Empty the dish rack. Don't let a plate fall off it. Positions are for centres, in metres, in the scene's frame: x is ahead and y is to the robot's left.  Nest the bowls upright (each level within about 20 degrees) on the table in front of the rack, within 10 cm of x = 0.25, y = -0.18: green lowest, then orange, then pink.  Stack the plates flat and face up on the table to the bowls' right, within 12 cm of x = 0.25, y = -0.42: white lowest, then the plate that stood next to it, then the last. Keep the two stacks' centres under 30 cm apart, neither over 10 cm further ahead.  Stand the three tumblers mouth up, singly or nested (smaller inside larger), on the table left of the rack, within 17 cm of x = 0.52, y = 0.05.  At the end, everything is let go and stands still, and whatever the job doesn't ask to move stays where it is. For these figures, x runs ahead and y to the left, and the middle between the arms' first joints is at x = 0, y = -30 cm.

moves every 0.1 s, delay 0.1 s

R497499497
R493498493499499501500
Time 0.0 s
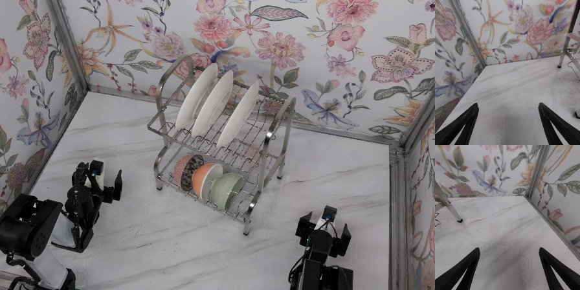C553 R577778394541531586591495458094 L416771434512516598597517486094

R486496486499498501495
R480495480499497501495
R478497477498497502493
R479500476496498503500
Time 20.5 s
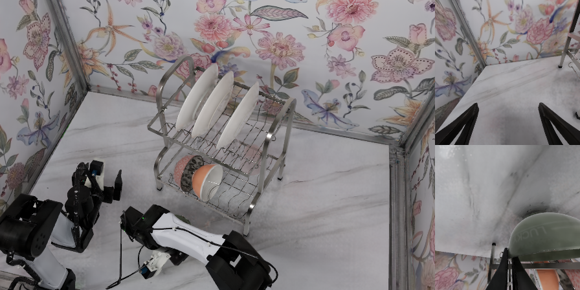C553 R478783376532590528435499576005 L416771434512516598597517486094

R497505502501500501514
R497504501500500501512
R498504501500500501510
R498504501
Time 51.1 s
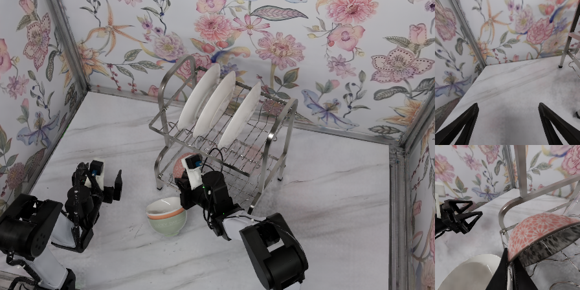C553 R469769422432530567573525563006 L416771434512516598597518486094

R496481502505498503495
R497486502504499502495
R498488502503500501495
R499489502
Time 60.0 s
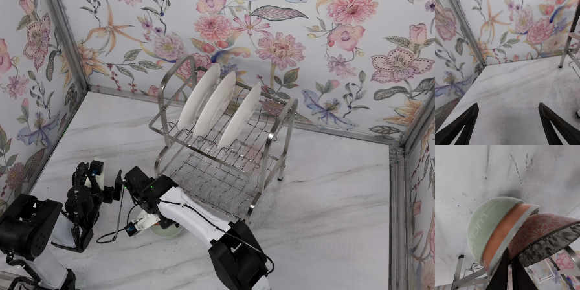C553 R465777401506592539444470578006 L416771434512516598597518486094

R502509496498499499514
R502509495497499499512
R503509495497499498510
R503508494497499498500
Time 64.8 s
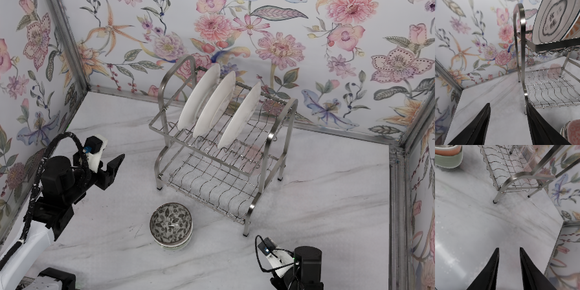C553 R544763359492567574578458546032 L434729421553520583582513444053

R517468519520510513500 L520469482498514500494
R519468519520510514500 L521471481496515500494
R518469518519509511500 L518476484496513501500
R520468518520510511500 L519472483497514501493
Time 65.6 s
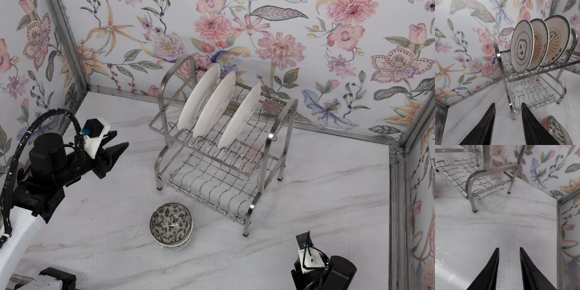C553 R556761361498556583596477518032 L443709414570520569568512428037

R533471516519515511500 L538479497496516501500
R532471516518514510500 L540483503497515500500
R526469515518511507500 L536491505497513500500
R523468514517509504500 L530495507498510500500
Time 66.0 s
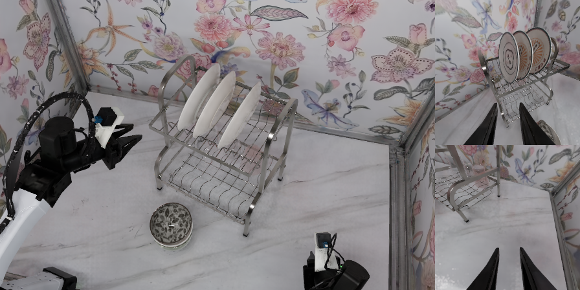C553 R564761362505551586600492499032 L455705416578523558557509419034

R520469513515507502500 L525492506499508500500
R518471512514506501500 L522489504501507499500
R517472511513505499500 L519488503502506498500
R516472510513505498500 L516490502502506498500
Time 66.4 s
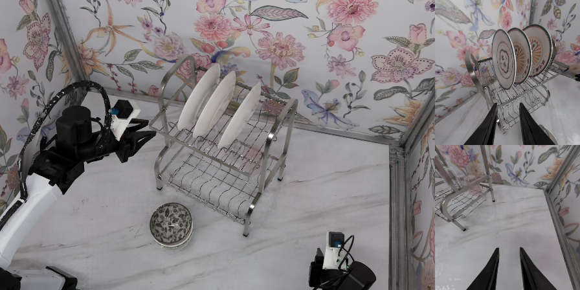C553 R568760363507548588600500492032 L461705419581525553553508416034

R515473510512504497500 L514489502502505498500
R514473510511503496500 L513487502502505498500
R514474509511503496500 L513486501503505498500
R514474509511503496500 L513487500503505498500
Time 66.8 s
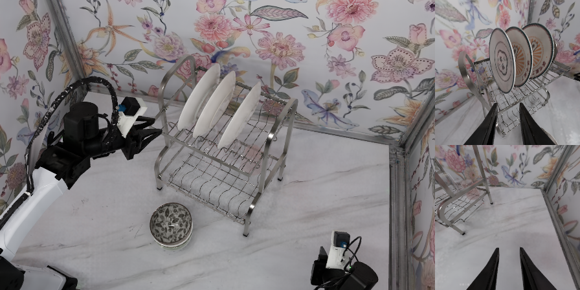C553 R569760364509547588599503488032 L464705421582526551551507414034

R515473508511503495500 L513488500502505498500
R513474508510502495500 L510489499502504498500
R511474508510502494500 L507489498502504497500
R510474508510501493500 L505489497502503498500
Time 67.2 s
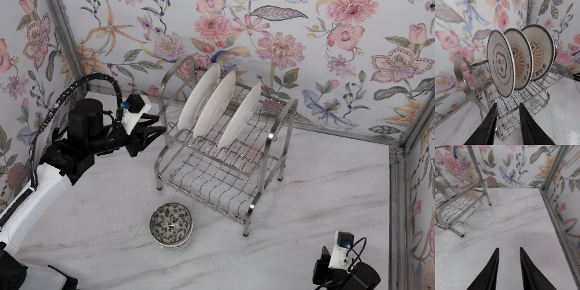C553 R571760364510546588599506486032 L466705421583526550550507414034

R509473508510501493500 L505489497503503498500
R509474508510501493500 L504490497502503498500
R509474508510500492500 L504490497502503498500
R508475507509500492500 L504491497502503498500
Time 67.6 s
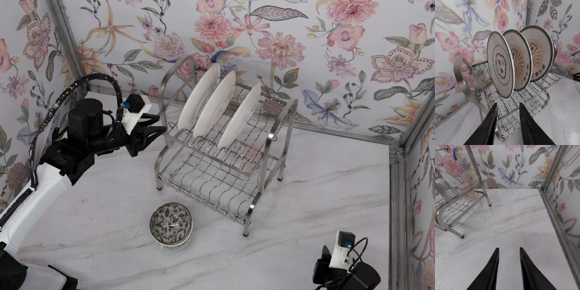C553 R571759364511544589599506485032 L467704421583525549549508413034

R507478506508500493500 L503494498501502499500
R506482505506500494500 L502497499
R504486503505500496500
R503490502503500497500
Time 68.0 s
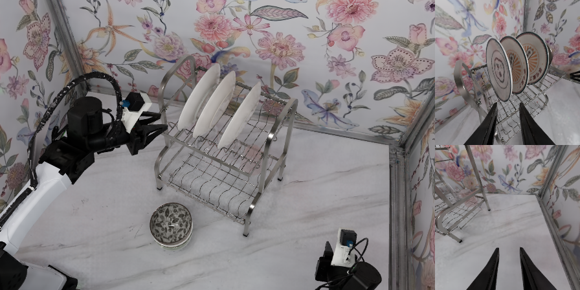C553 R572756366512539591599502486032 L468702421585523548548508412034

R502493501 L500502500
R501495501 L500502500
R500498500 L499502500
L499502500
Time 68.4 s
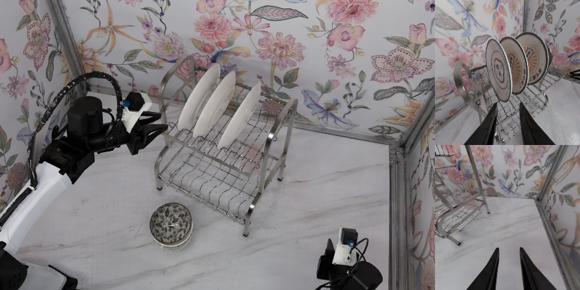C553 R573753366513537592599500486032 L468702421585523548547508412034

R499502500 L499502500
R499502500 L499502500
R499502500 L499502500
R500502499 L499502500
R501502499 L499502500
R500502499
R500502499
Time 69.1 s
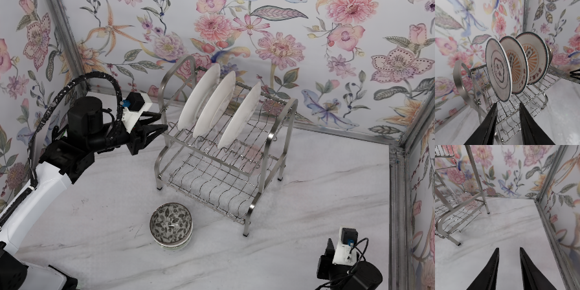C553 R573753366513537592599500486032 L468702421585523548547508412034

R500502500
R500502499
R500502500 L505501502
R500502499 L511502504501499501500
L522504509502498501500
L529504514503497502500
L528501518504496501500
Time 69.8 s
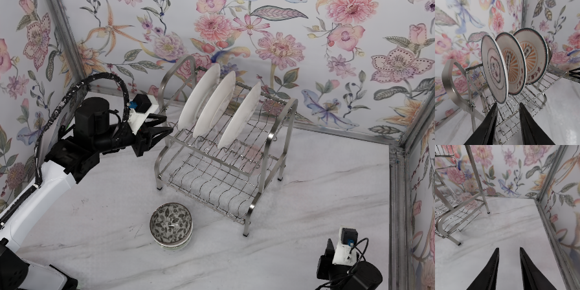C553 R573754366513537592599501486032 L474706421585526546546508411034

L525497521505496500500
L517493519506495498500
L514491516506496498500
L508490511505497497500
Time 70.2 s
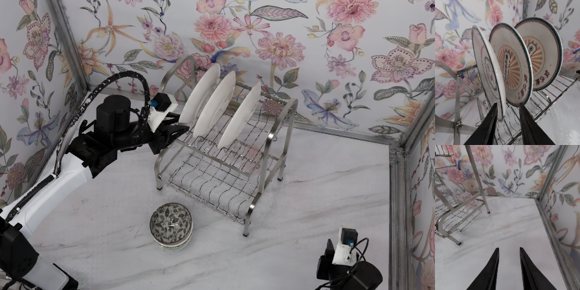C553 R573754366513537592599501486032 L481709425584528547547509412034

L504488508504497497500
L500488505504497497500
L499488503504498497500
L499489503504498498466
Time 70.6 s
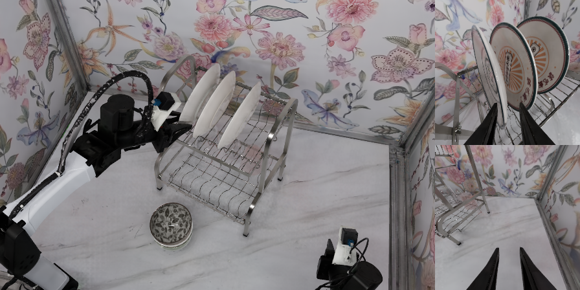C553 R573754366513537592599501486032 L482708426583528548547510412034

L499489503504498498466
L499489502503498498486
L502492498502500498495
L502492498502500498495
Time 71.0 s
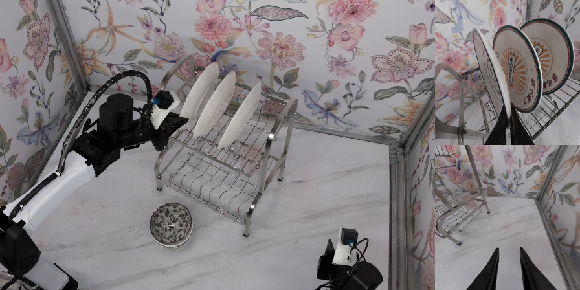C553 R573754366513537592599501486032 L481707427582527550549511414005

L502492498502500498495
L501490498
L501488497
L500482495
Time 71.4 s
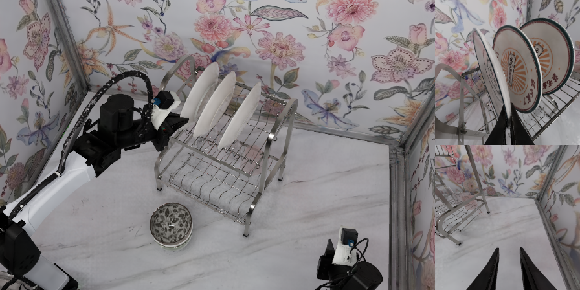C553 R573754366513537592599501486032 L481707427582527551549511414005

L500477493
L501468492502501497495
L503460491503502497495
L506449490505502496495
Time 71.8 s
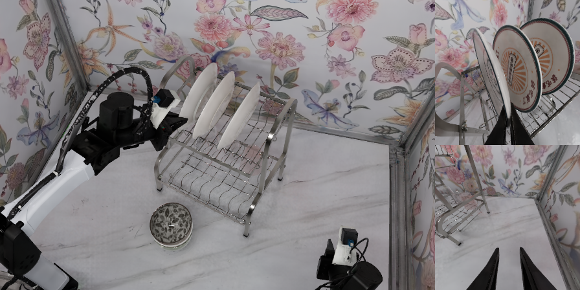C553 R573754366513537592599501486032 L481706426581531550550508414005

L508440490507502495495
L509433490508502495495
L508431493509501495495
L503446498509500495495
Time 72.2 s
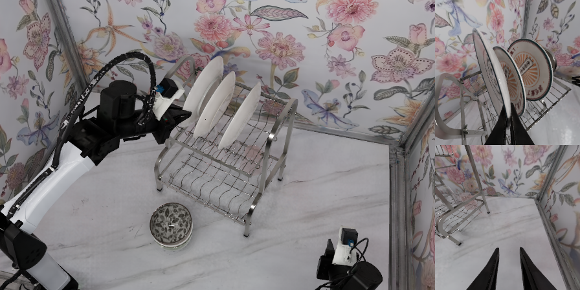C553 R573754366513537592599501486032 L485693422582532547547507412005

L498464501508498495495
L496479503507498496495
L497482504507498497495
L498478505509498496495
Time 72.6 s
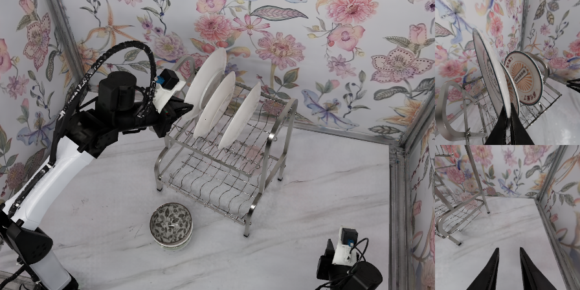C553 R573754366513537592599501486032 L485690421582533547547506412005

L498475505510499495495
L499474504510499494495
L499474504510499494495
L500475503510500494495
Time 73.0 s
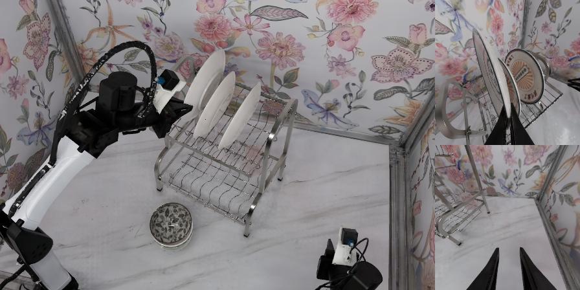C553 R573754366513537592599501486032 L485690422582532548548507413005

L500477502509500495495
L500481500507500496495
L499486499504500497495
L499492499
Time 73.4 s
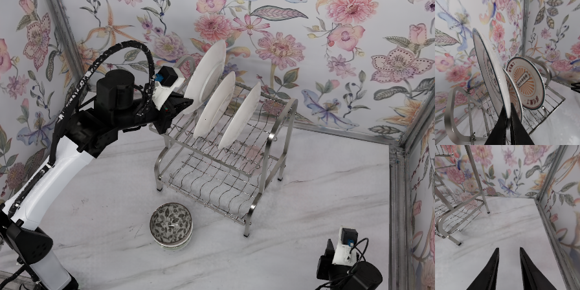C553 R573754366513537592599501486032 L485684423583525550549511413005

L499498498
L499501498
L499502498
L498502499
L499502498
L499502499
L499502498
L498502499
L499502499
L499502499
L493502488
L488502478
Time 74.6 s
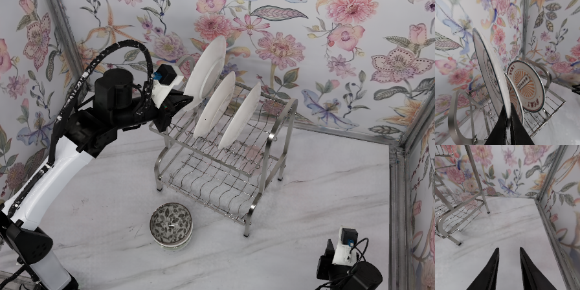C553 R573754366513537592599501486032 L485683423583524550549512414005

L481503467
L479503461
L480506460
L488511475498500502495
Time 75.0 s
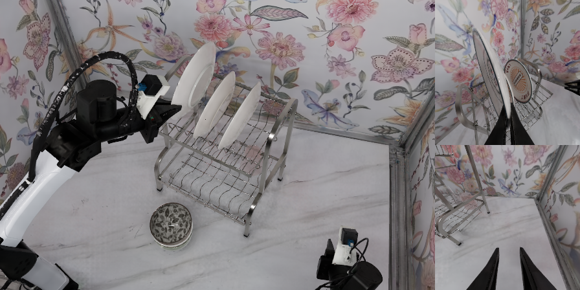C553 R573754366513537592599501486032 L477680410584521551549513414005

L489516478496500503495
L490521479495499504495
L488525473494499505495
L491522479495499505495
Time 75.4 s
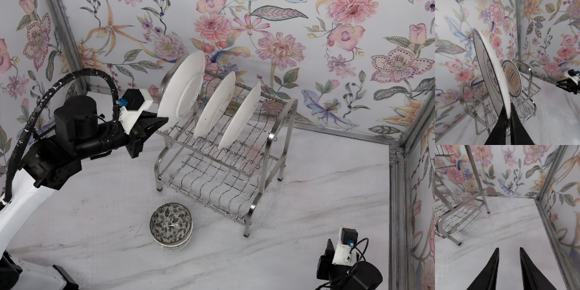C553 R573754366513537592599501486032 L471679400584520550549513414005

L492518477497500505495
L493518475499500505495
L496523476498500506495
L500528472500502509495
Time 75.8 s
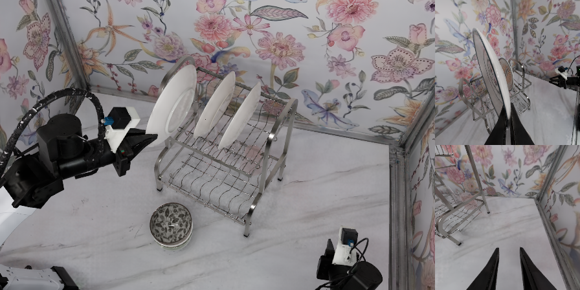C553 R573754366513537592599501486032 L467679388585519548546514413005

L505528471502502510495
L508527483502501510495
L510529483504501511495
L513530481506501512495
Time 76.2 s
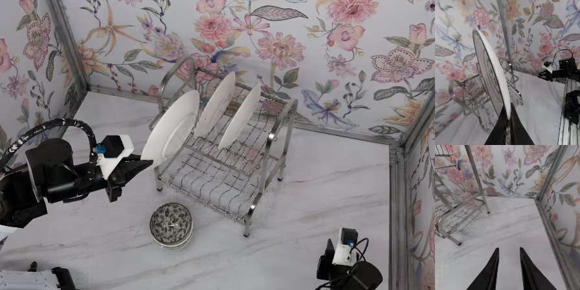C553 R573754366513537592599501486032 L466680376588519543540519410005

L512529487505499512495
L513527482507501512495
L512526481508500512495
L510525488507498511495
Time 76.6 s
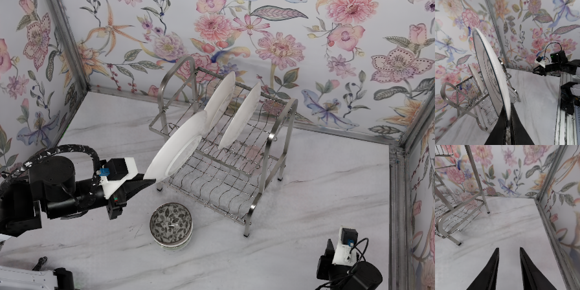C553 R573754366513537592599501486032 L468684366589521540533527410005

L513527483508500512495
L514531482510499513495
L513530488509497512495
L517537488510500513495
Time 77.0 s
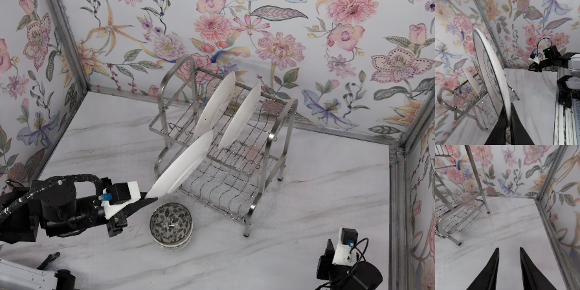C553 R573754366513537592599501486032 L470687355591523533524535409005

L520543492512499513495
L519540495511498511495
L523542492512501510495
L525542495512502509495
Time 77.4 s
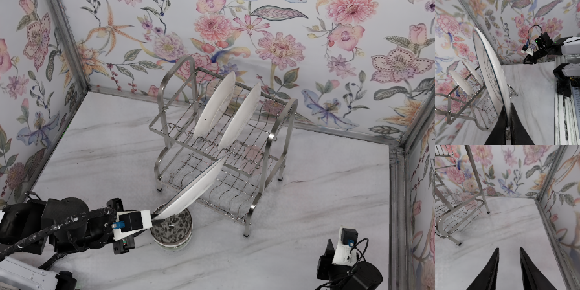C553 R573754366513537592599501486032 L473697351590529532517545412005

L527545497513503508495
L528548496513504509495
L528548494513505508495
L529546492512507508495
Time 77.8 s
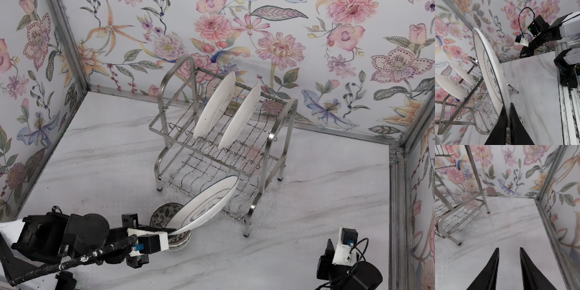C553 R573754366513537592599501486032 L479711350589532532510556417005

L525535493509506506495
L526537492509506506495
L527541492510507507495
L528549491511507508495
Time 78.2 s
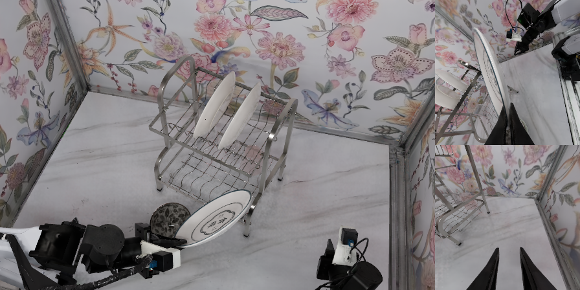C553 R573754366513537592599501486032 L484719349590533529503563422005

L524544492509506508495
L523545493510506508495
L523544493510507508495
L526548493511508508495
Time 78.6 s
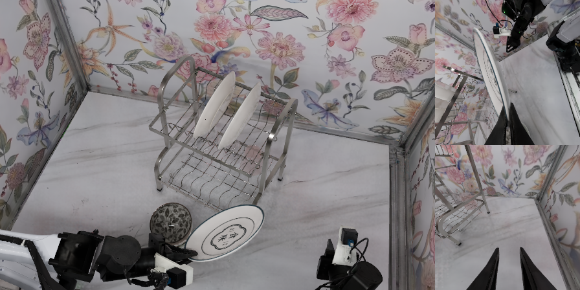C553 R573754366513537592599501486032 L489730347589536527493569428005

L520541494508506507495
L518544498509507508495
L517545502511508508495
L519548504512508508495
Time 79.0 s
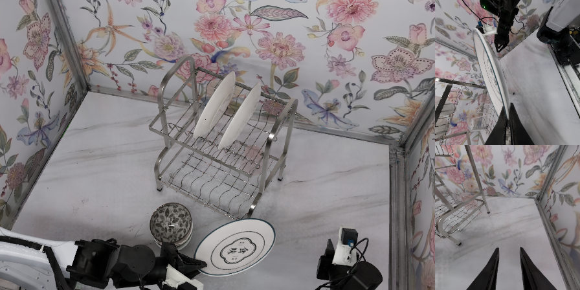C553 R573754366513537592599501486032 L494740345589540523483575436005

L518555508513509510495
L516557510514510511495
L514553511513510510495
L513551511513511510495
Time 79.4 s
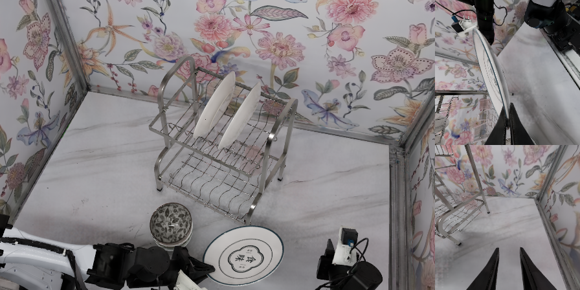C553 R573754366513537592599501486032 L498755348586546521470580448005

L513551510513512509495
L512549510513512509495
L511552509513512510495
L510554509513512510495
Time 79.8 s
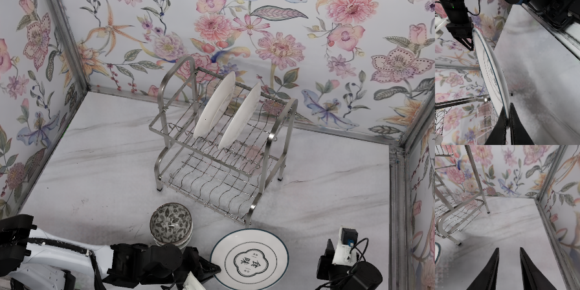C553 R573754366513537592599501486032 L501766353584551519459583462005

L509550508511510509495
L506550507509509507495
L503546505507507506495
L502542503505506505495
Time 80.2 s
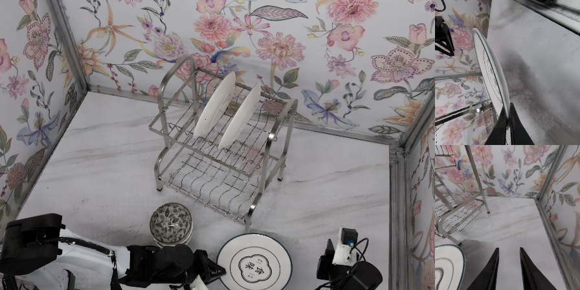C553 R573754366513537592599501486032 L504778355582554518450583475005

L500533501503504504495
L498530500501503503495
L496529500500502502495
L495531500499501503495
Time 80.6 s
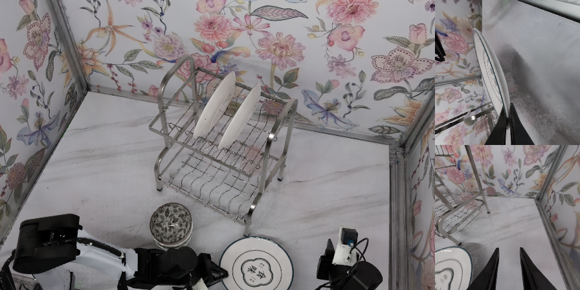C553 R573754366513537592599501486032 L506783356583554517449584480005

L493533500498501504495
L493532500498500504495
L493530500498500504495
L493526500498500504495
